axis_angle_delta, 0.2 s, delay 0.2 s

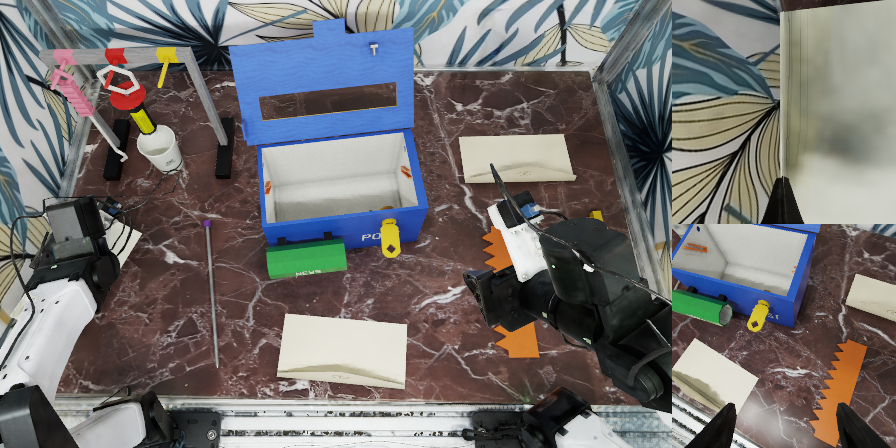R 198 -192 269, 56 31 -77, 42 -91 -6, 74. L 266 475 115, 29 71 -64, -25 -59 -76, 1. Camera 3 1 867, 40 2 -92, 0 -100 -2

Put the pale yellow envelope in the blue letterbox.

right position: 0.0 0.0 0.0; gripper: 7.4
left position: 0.4 -2.9 1.3; rotation: -0.32 0.34 -0.88 5.6; gripper: 0.0
